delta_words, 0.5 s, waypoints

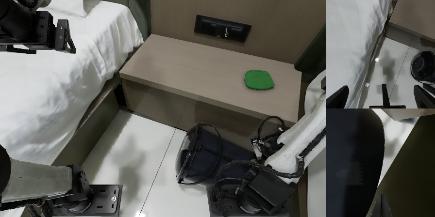R 409 716 216, 34 94 4, 93 -34 15, 0. L -269 243 362, 2 88 48, 100 -1 -1, 94. Camera 914, -1 80 60, 100 1 0

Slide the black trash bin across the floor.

R left 98 down 9 away 28 tipaway 4 ccw 19 tipleft 23
